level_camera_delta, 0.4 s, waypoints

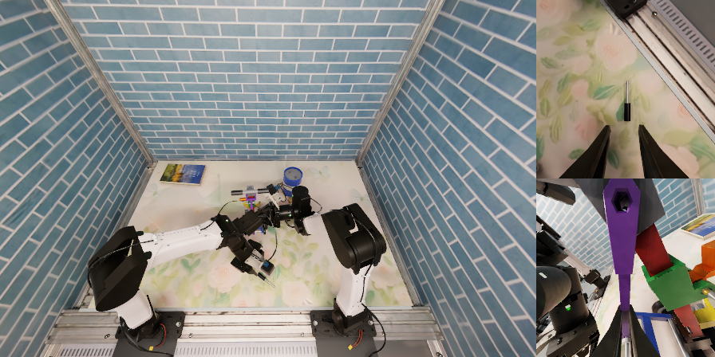R -44 659 364, -99 5 -13, -8 56 82, 9. L -28 737 206, 44 85 -28, -58 3 -81, 36. Camera 801, 1 77 64, 100 -1 0

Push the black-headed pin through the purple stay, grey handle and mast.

R500500500500500500491 L497507498499502504499
